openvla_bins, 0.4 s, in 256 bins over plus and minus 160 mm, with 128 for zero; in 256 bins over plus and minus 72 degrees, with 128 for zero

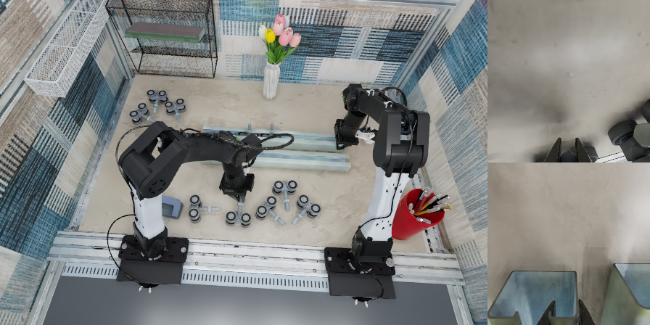R 350 -63 1027, -2 52 86, -6 85 -52, 17. L -7 120 916, 17 72 68, 97 1 -26, 11. Camera 877, 2 -51 -86

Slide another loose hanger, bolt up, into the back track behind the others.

128 128 128 128 128 128 18 104 79 102 144 145 121 0
